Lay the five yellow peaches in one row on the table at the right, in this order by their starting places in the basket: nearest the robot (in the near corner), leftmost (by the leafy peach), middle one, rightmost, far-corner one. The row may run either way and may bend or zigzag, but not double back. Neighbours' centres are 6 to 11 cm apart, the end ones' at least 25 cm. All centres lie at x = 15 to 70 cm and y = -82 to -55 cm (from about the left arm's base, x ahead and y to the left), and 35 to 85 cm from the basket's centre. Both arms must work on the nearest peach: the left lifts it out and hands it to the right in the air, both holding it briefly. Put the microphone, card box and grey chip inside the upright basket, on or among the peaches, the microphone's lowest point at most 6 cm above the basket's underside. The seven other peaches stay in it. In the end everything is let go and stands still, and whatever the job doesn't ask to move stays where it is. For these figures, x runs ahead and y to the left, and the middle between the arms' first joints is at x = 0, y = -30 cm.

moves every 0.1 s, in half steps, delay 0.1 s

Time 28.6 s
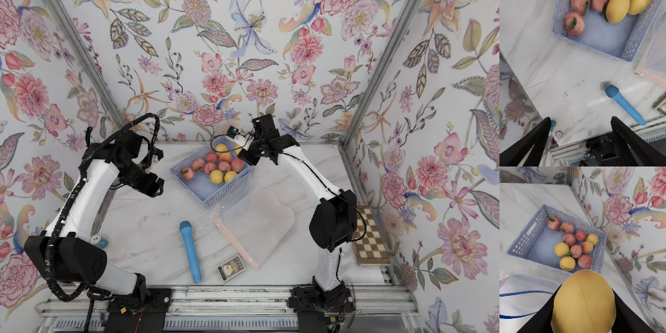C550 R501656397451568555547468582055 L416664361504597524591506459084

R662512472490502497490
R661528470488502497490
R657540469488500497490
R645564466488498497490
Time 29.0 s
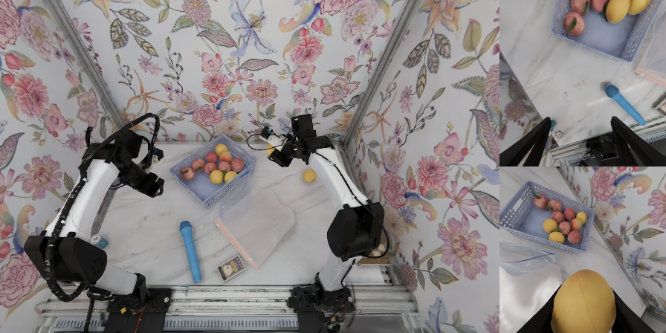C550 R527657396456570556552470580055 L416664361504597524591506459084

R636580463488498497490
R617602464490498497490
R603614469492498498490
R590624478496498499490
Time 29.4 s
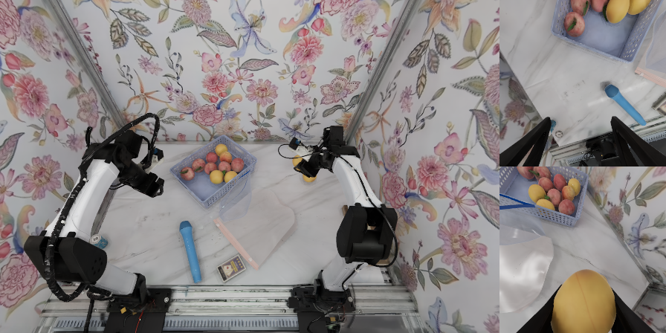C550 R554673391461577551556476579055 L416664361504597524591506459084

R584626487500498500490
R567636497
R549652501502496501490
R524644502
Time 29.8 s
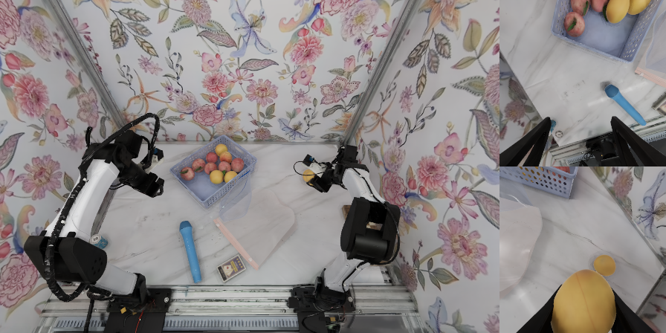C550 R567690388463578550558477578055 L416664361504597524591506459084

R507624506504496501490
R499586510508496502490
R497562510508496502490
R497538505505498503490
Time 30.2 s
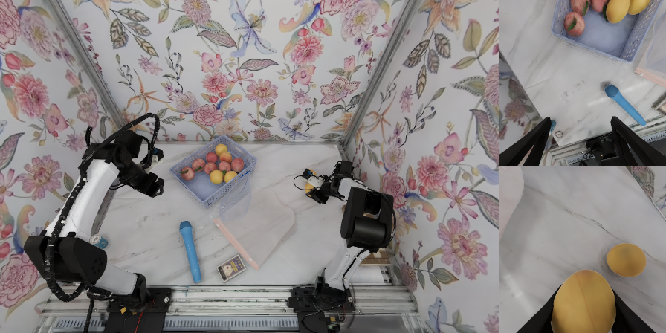C550 R569709388463578550556476579055 L416664361504597524591506459084

R496526499
R495522495
R493524488497498505490
R493526486495498505490
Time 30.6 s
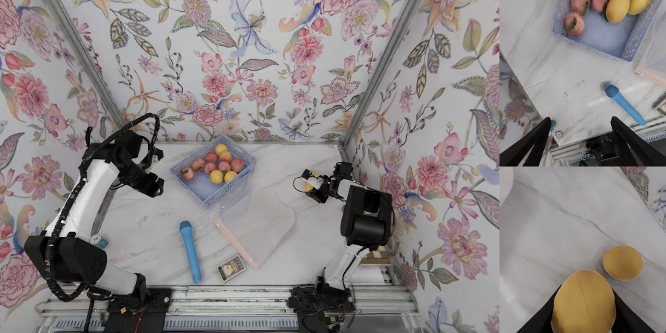C550 R569709390463577553556473578055 L416664361504597524591506459084

R492528483494498507490
R493524486493498504490
R496516491
R499504496
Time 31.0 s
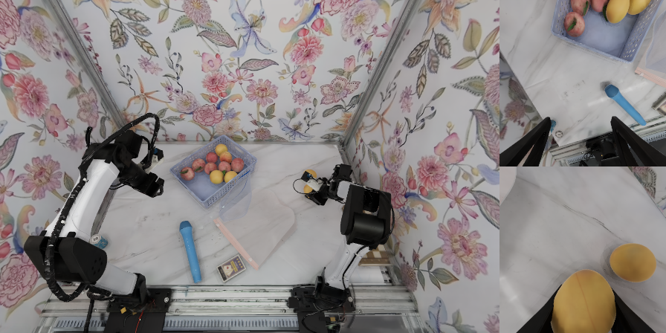C550 R568712389461577551556476579055 L416664361504597524591506459084

hold
hold
R501500498499502502538
R499500498499502502538
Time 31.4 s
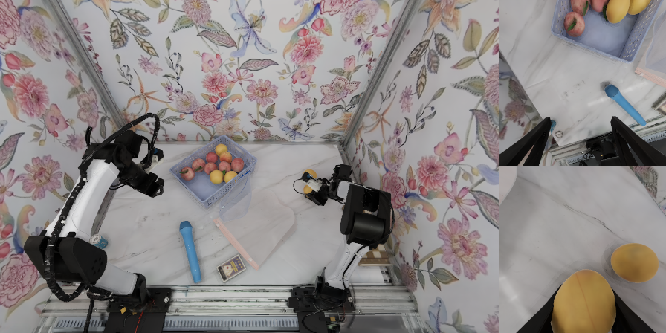C550 R568712389461577551556476579060 L416664361504597524591506459084

R499500498500500500526
hold
hold
hold
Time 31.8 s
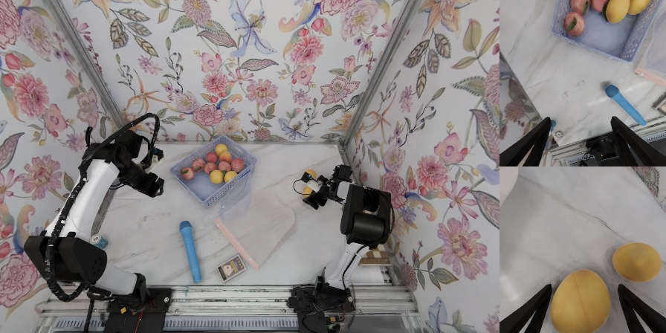C550 R568713388461577550556476580092 L416664361504597524591506459084

hold
R503476495
R505454487
R510408471
R514366462
R494336469504502499496
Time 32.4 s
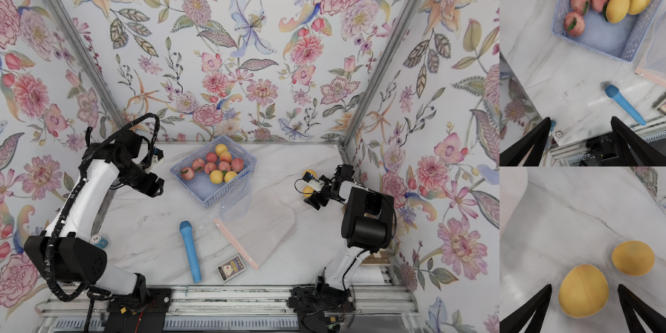C550 R570705385461577550556477579092 L416664361504597524591506459084

R471328478504504499500
R435342487499508502491
R411360491493512502493
R395378499492518500491
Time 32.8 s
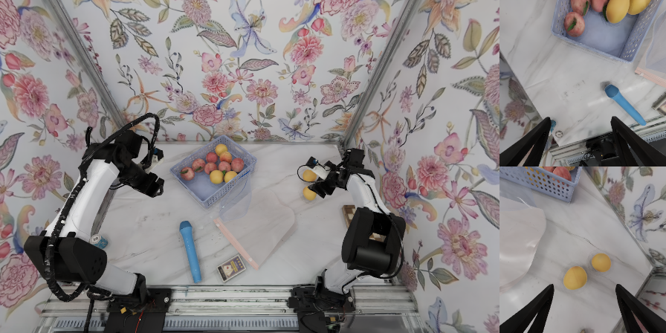C550 R562677385462574556556471577082 L416664361504597524591506459084

R393388505494524498494
R385408511496528499494
R379420518499532498500
R372440522501534498500
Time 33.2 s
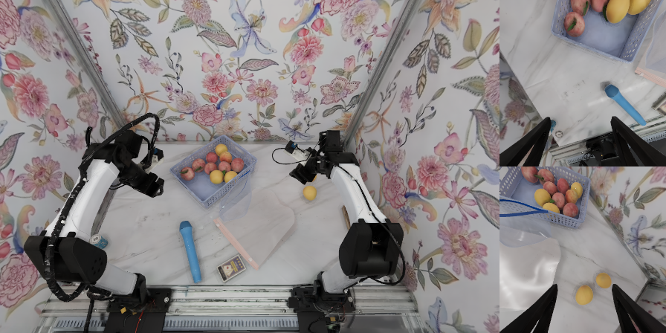C550 R539662386463574556558472576074 L416664361504597524591506459084

R368456530503536497500
R367484535501536496500
R368496540503538497500
R369504542507538496500
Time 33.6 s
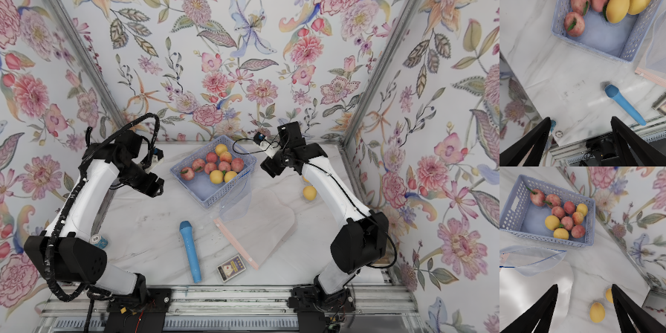C550 R516658388467575558562471573074 L416664361504597524591506459084

R369508544509538496500
R374522546513536497500
R376536548513536499500
R387558545515536500500
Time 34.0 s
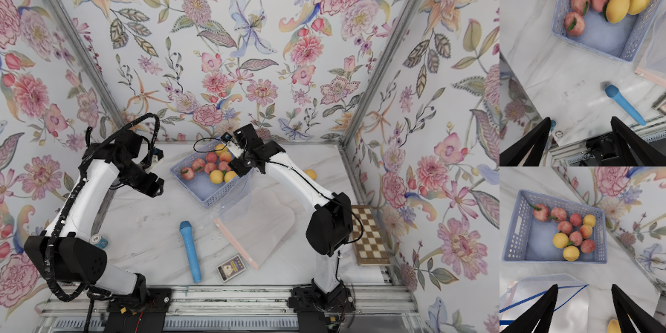C550 R491663392474576560567470567074 L416664361504597524591506459084

R388568547516534500500
R402578543518532501500
R410580545520530503500
R427568541521528506500
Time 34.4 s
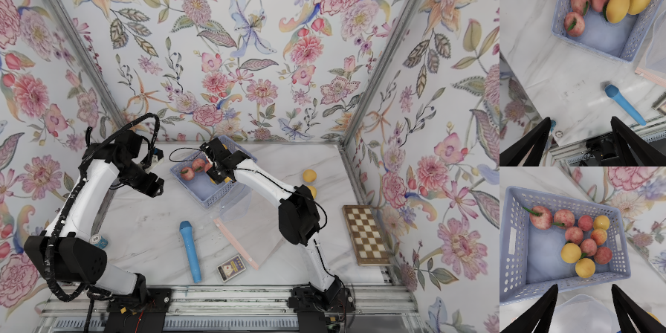C550 R472680395483576562572467560074 L416664361504597524591506459084

R438552540521524506500
R454526533521520508500
R463506532521518508500
R477488525519514507500
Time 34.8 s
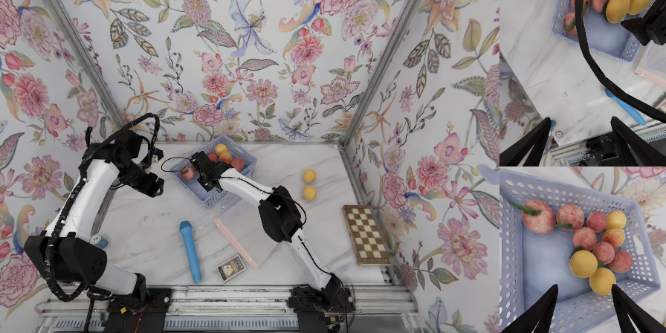C550 R463695398488575565576465554074 L416664361504597524591506459084

R486478523517512507500
R491478518514510504500
R492480516514508504500
R492482514512508503500
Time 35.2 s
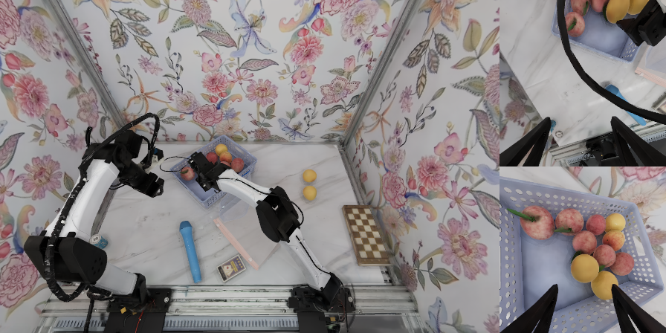C550 R462694399488573567578465552074 L416664361504597524591506459084

R495488513510508501500
R495490511510506501500
R494492507508504502500
R497496503
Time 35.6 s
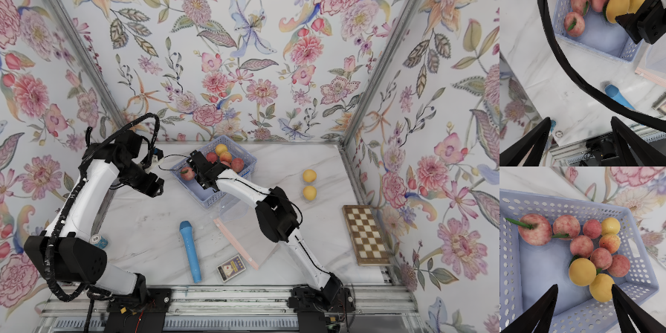C550 R461692400490570571580463548074 L416664361504597524591506459084

hold
R502504501
R502506499
R503506497
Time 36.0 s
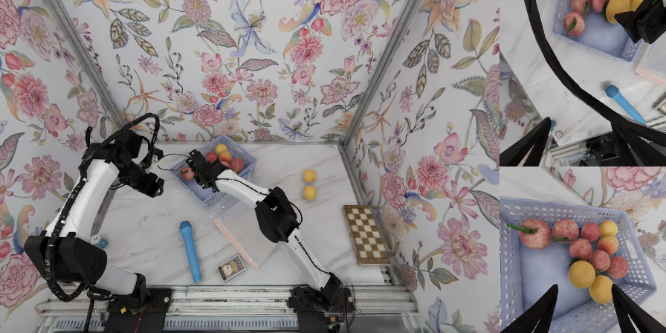C550 R461691401490569572580463547074 L416664361504597524591506459084

R503506497
R503506497
hold
hold
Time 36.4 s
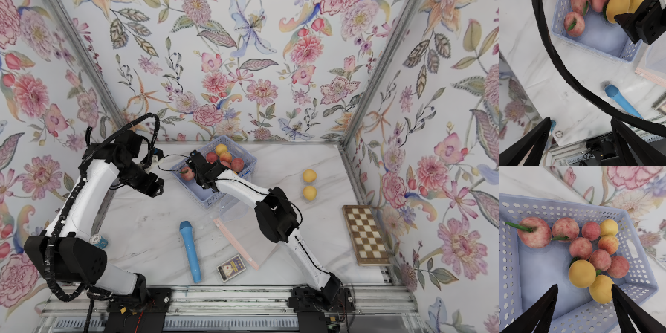C550 R461692401490569572580463547074 L416664361504597524591506459084

hold
R500496500
R500496500
R498512506496500499500
R497526512
R502558525493498496500
R509586537489498495500
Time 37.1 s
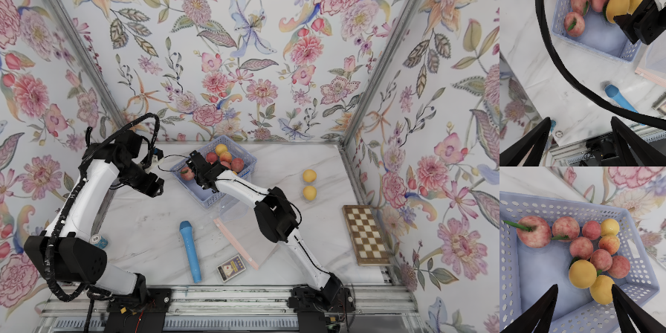C550 R460695401490570571580463548074 L416664361504597524591506459084

R511594544487498495500
R514586547489498495500
R507556537495498497500
R500532523
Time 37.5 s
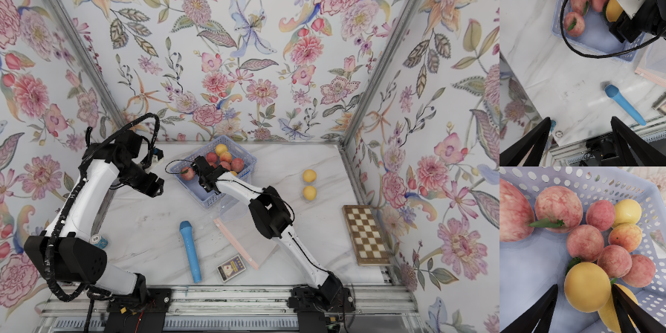C550 R464711407494575566579463549074 L416664361504597524591506459084

R493512513
R493506511
R496506509
R496506509
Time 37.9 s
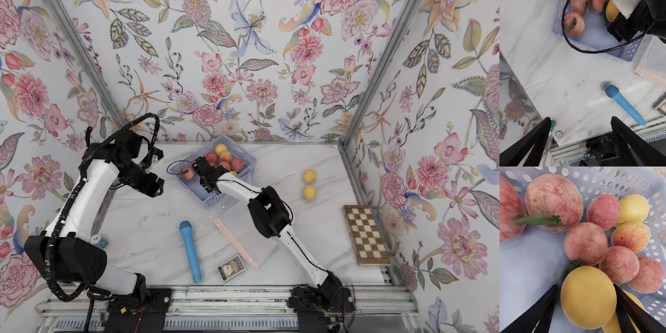C550 R463711408494574567579463549074 L416664361504597524591506459084

R496504507
R498504508
R498504506
R500502506
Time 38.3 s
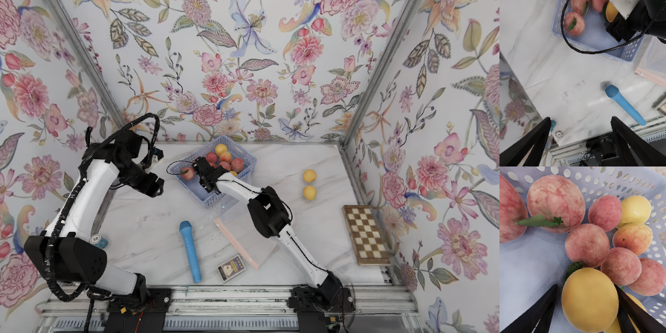C550 R462712408493574566578463550074 L416664361504597524591506459084

R501500504
hold
hold
hold
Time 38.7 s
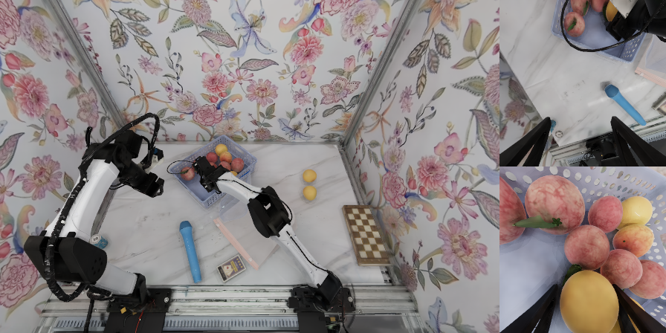C550 R462712409493574566578463550074 L416664361504597524591506459084

hold
R501500498498500499469
R501500498498500499469
R502500499498500499483
R502504499498500499489
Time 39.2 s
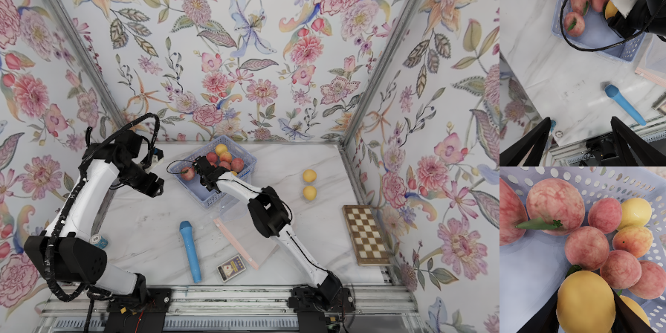C550 R462711409492574566578463550055 L416664361504597524591506459084

R502504499498500499489
R502504499498500499489
R502478499503500503490
R502452501507500506490
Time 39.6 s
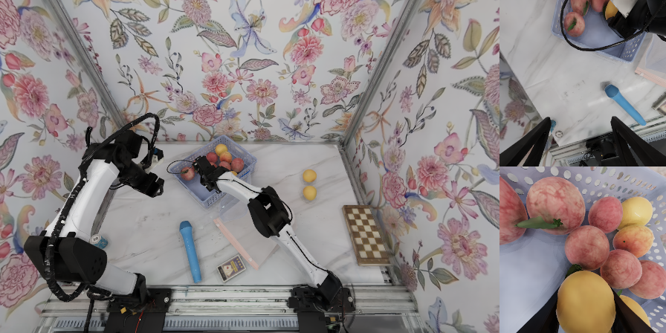C550 R462712409492575566578463551055 L416664361504597524591506459084

R500400500515500512490
R499344502524500519490
R515294498529500522490
R526262496533500525490
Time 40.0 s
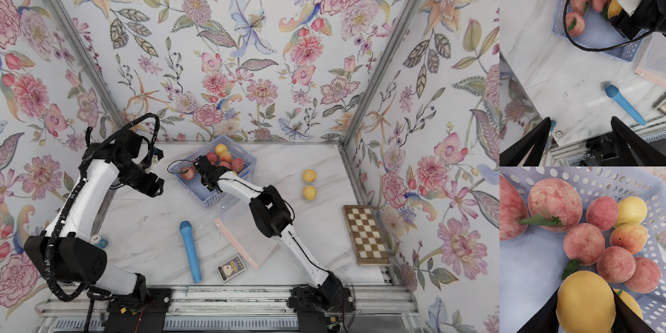C550 R464704407490573568579464550055 L416664361504597524591506459084

R557268486526502519490
R583292476517502513490
R613336462507502506490
R630370447498500499490
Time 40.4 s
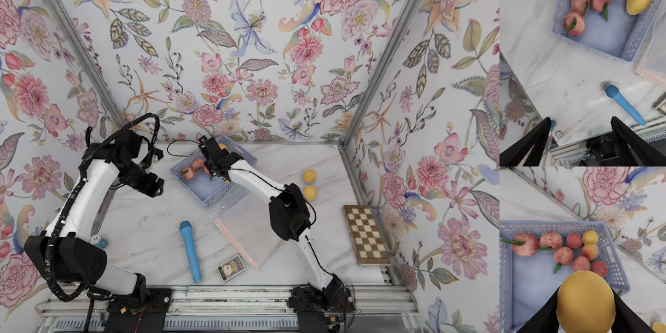C550 R474672405485564575582466545055 L416664361504597524591506459084

R643404436495498497490
R646422431495496497490
R654442427495494497490 L521510514505514497500
R656452427496494499490 L542518530507528496500
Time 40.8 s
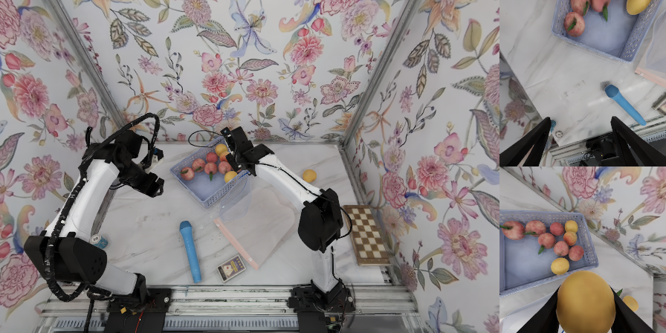C550 R499661397489568572582466545055 L416664361504597524591506459084

R655466429496494499490 L578536558517556490500
R653478429498492499490 L607552582524578488500
R649494429498490499490 L627564599529594485495
R644510430498488499490 L635562608534602482495
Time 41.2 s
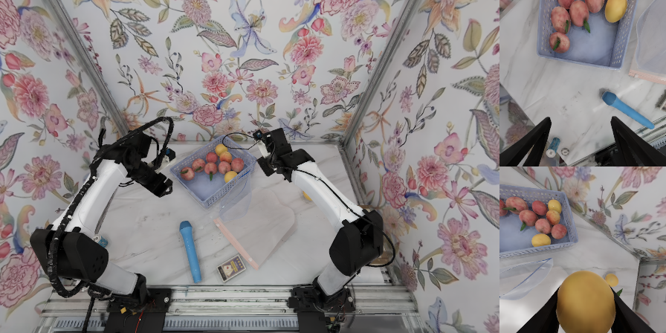C550 R528659387491572569583467545055 L428670369516595528575506435082

R633530434498488499490 L638556611539608479495
R620546436501486498490 L639552607542610476500
R600572443501484498490 L642546605543614476500
R586588454504482499490 L644536606546614473500
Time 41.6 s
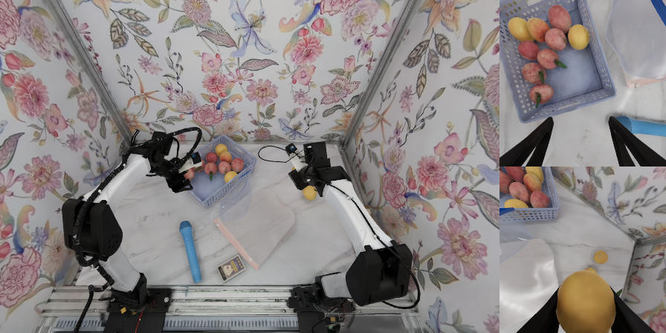C550 R553669376494576564583468545055 L447682384539589525535510407077

R571602465506482500490 L647532603546614473500
R563608473511484499490 L645534592544612472500
R543608486515484500490 L623532567535596476495
R531606500519484499490 L601530539526580480495
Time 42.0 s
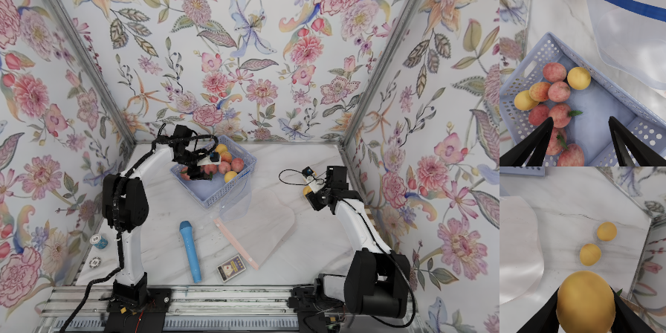C550 R568693367493581558583472548055 L467688403559579518488530406075

R510592515521484499490 L568522510514556485500
R498582522521488499490 L549514496507540489500
R491550527523490498490 L529512485498526491500
R492524529523492498490 L521512483496516493500
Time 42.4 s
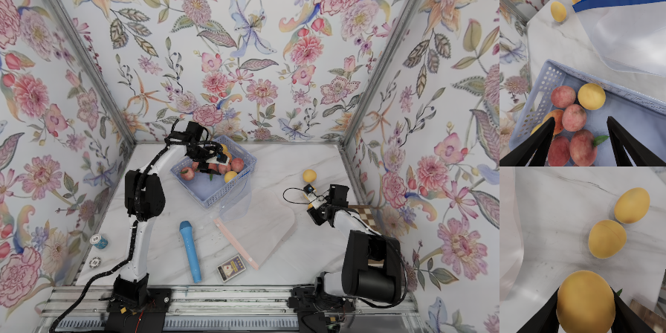C550 R570712365491581558581473552055 L474689407565575511469540414073

R495498528521494499490 L515516481491510494500
R492490521516494500490 L513518483491508496500
R492492508510496501490 L513518483491506496500
R491494502508496500490 L514518485491506496500
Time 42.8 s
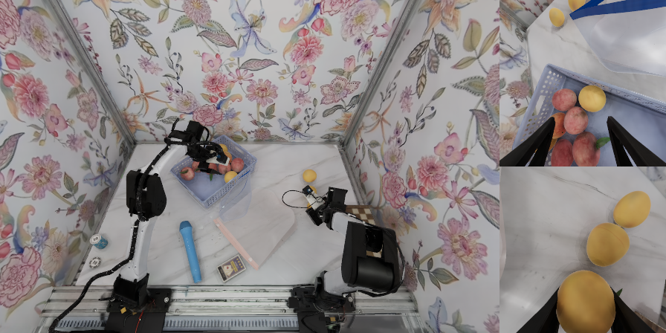C550 R570712369491578563580468550055 L474689406566574510468540414073

R490496497506496502490 L513516489493506496500
R490498497506496502490 L508514492494504498500
R490496497504496501490 L505506497
R494492500 L502494501
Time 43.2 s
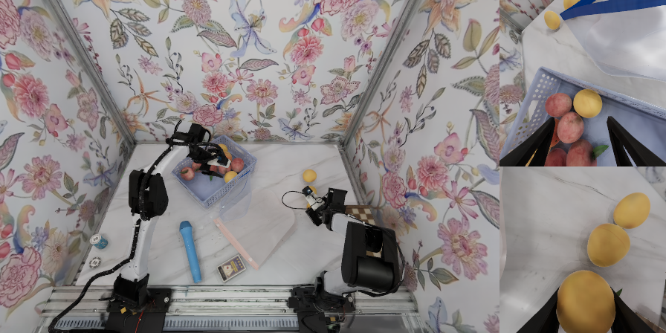C550 R570713369491577564580468551055 L476692404567574505466536413073

R496492501 L499490502
R498492501 L499492502
R498496501 L499494502
L499494502
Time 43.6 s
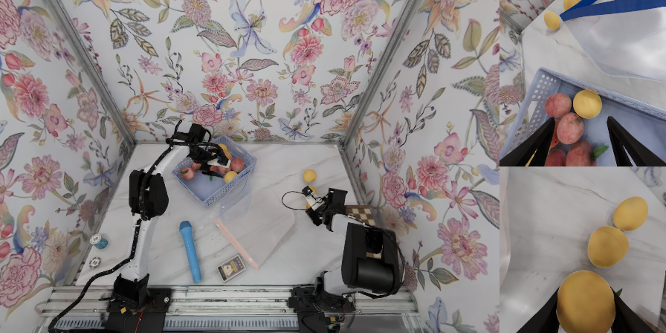C550 R569712369490576564580467551055 L476692404567574505466537413073

L499494502
L499494502
L499494502
L499494502
L499496502
R500500500500500500538 L505508503
R500500500500500500538 L513520507499502502500
R499476489500500500526 L521554508495504503500
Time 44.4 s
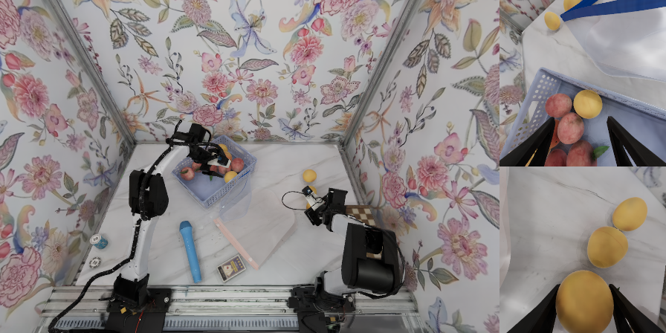C550 R569712369490576565580467551091 L476691405568573505466538414073

R497454481 L529590510490504506500
R495408464 L528616503483504508500
R494380451495504503500 L526620505483502510500
R509356465487520509500 L517590505488498507500
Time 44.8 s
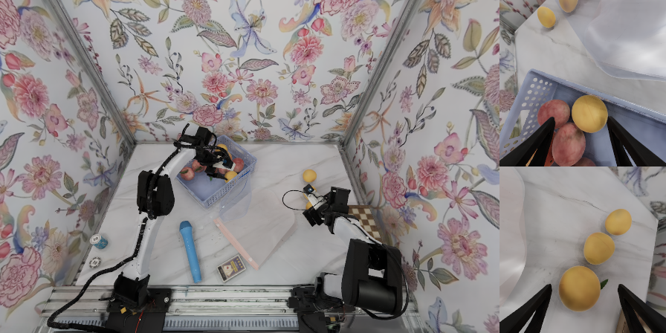C550 R569698366491572569579464549092 L482703406567574500462534414073

R525354477478536519500 L509560504492496506500
R546370498466558528500 L501536504494496507500
R558388507459574537500 L497532505494496507500
R567402511454584540500 L495534503494496507500
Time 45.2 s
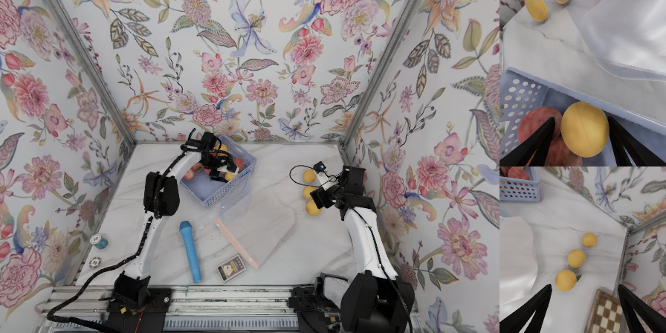C550 R573668371496572570590471534092 L484706407567574500462534414073

R572406511454588540500 L493536496492496508500
R567414505459582537500 L491536494490496508500
R560424499462576534500 L491536494490496508500
R547454486464562528500 L493532494492496506500
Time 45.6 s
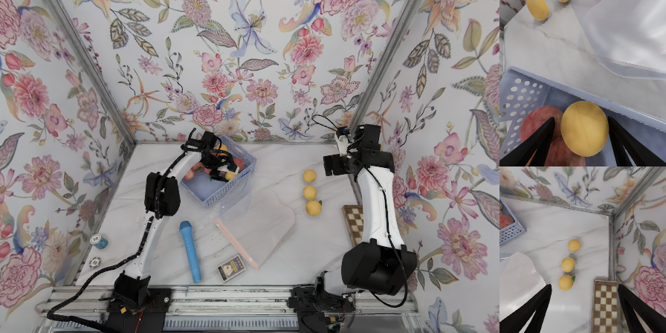C550 R582647380506579561600491502092 L484708407566575499462532414073

R538474481467552522500 L495520497495496505500
R528498472469538517500 L499508498
R524504473474530512500
R519514476480522507500
